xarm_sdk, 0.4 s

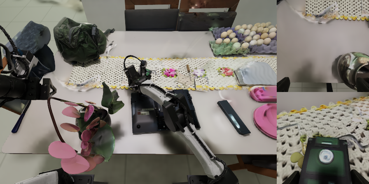R 600 -20 19, 80 -27 -54, -32 -95 0, 74. L 277 353 319, 50 1 -87, -1 -100 -2, 94. Camera 3 3 719, 56 1 -83, 1 -100 -1
right.set_servo_cartesian([600.5, -19.8, 18.8, -179.9, -57.4, -18.5])
right.set_gripper_position(665)
left.set_servo_cartesian([277.1, 353.3, 318.8, -178.9, -29.7, -0.9])
left.set_gripper_position(850)

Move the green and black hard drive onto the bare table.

right.set_servo_cartesian([591.6, -25.3, 56.8, -182.4, -56.1, -16.8])
right.set_gripper_position(299)
left.set_servo_cartesian([277.1, 353.3, 318.9, -178.9, -29.8, -0.9])
